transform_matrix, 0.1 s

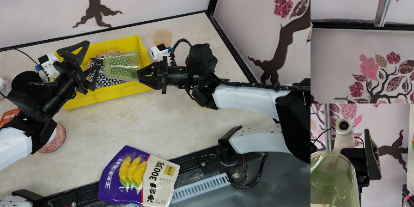R 254 -66 236, 30 95 0, -1 0 -100, 4. L 320 48 277, 69 -72 4, -1 4 100, 91. Camera -112 -12 711, 48 -15 -87, -29 -96 0
right matrix: 0.954 -0.007 0.301 0.254 -0.301 0.003 0.954 -0.066 -0.008 -1.000 0.001 0.236; gripper: 0.004
left matrix: 0.723 -0.013 0.691 0.320 0.691 0.039 -0.722 0.048 -0.017 0.999 0.037 0.277; gripper: 0.091

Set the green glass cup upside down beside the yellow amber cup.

right matrix: 0.952 -0.008 0.305 0.255 -0.305 0.003 0.952 -0.067 -0.008 -1.000 0.000 0.235; gripper: 0.000
left matrix: 0.722 -0.004 0.692 0.323 0.691 0.038 -0.721 0.047 -0.023 0.999 0.030 0.272; gripper: 0.092
